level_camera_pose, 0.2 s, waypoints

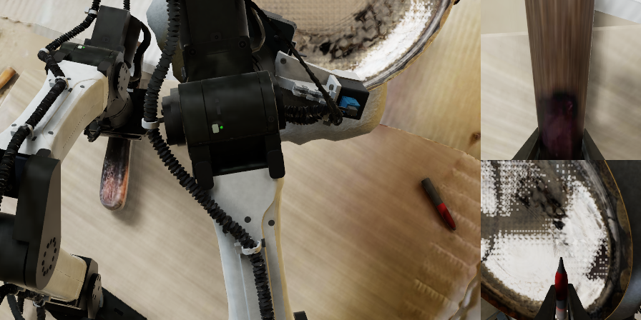R 29 697 302, 26 77 57, -26 63 -73, 12. L -175 1029 319, 0 100 4, 99 1 -10, 34. Camera 1058, 0 97 25, 100 0 0
R507674326526577557474563427012 L456757330500600504599501490034

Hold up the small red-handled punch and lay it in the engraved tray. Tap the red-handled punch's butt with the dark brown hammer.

R507675326526577558474564428000 L456758330500600504599501490000
